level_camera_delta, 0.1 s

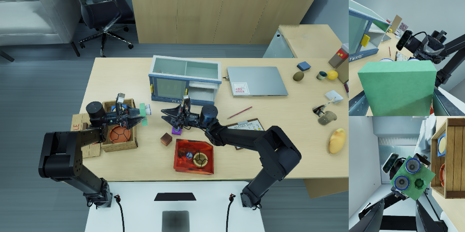R -28 657 408, -98 1 22, 0 100 -1, 44. L -121 682 422, 98 0 18, 15 -58 -80, 76. Camera 866, 2 85 52, 100 -2 0

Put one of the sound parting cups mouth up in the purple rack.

R480500506500500500501 L500500500500500500486
